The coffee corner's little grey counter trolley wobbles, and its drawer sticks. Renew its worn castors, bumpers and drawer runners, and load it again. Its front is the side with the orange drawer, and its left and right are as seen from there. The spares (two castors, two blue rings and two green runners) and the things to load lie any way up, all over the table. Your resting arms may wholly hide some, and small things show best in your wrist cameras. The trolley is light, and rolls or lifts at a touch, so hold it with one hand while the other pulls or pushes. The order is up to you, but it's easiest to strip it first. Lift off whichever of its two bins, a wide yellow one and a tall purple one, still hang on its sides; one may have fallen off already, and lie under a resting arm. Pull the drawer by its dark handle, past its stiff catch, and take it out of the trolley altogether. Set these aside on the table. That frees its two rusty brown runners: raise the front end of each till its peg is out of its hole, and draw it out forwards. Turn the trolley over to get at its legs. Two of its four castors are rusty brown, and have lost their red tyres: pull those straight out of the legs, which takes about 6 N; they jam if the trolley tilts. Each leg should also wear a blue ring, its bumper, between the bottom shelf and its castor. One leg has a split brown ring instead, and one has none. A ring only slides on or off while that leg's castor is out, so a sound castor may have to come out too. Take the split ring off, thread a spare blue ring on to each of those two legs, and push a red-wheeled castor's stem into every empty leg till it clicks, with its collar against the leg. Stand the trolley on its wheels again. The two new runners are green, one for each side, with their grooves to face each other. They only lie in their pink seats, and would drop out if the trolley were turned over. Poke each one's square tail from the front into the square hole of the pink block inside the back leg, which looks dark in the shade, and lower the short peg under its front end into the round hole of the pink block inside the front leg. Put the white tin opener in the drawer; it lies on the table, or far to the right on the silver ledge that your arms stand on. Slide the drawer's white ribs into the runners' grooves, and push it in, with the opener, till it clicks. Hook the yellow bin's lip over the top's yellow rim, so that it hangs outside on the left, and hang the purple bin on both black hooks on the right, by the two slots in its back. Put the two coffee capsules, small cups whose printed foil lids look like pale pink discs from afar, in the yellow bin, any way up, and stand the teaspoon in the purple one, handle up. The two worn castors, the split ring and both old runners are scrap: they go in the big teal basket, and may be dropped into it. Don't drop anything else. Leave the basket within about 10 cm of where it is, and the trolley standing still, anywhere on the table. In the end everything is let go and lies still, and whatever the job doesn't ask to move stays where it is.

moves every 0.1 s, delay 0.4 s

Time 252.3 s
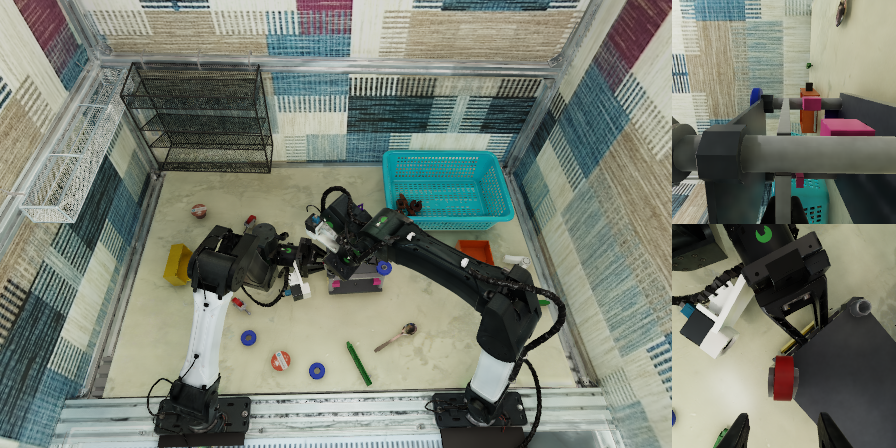C555 R501705367470592526562498578041 L503724379599499485501600501006

R495513505 L494506504497497501496
R495514504 L494507504496497501496
R495514504500501500500 L494507504496497501496
R496511503 L494507504496497501496
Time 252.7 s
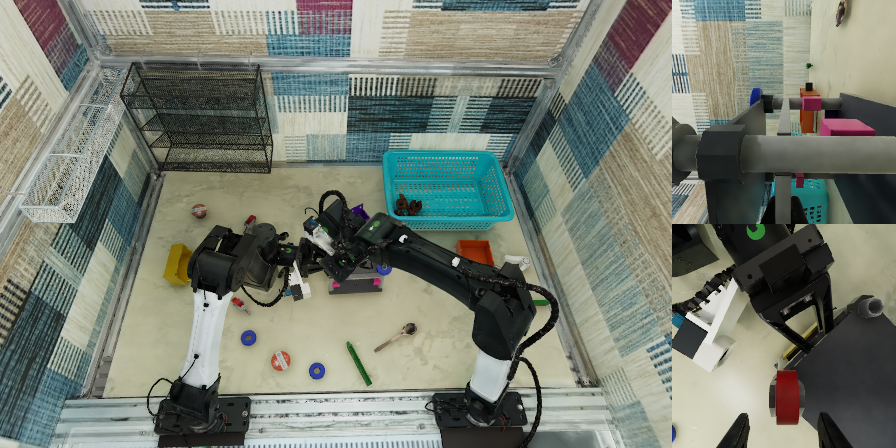C555 R500708368471592527566499575041 L503724379599499485501600501006

R497509502 L494507504496497501496
R498506502 L494507504496497501496
R498506501 L494507504496497501496
R498506501 L494507504496497501496
